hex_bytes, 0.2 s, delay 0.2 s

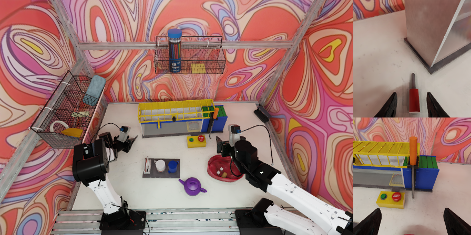R 229 654 420, -16 34 93, 99 0 17, 80. L -278 848 535, 39 50 78, 90 0 -44, 42. Camera 891, 0 77 64, 100 0 0

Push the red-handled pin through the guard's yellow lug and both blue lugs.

8008008008008008001F27C080183680080080098E
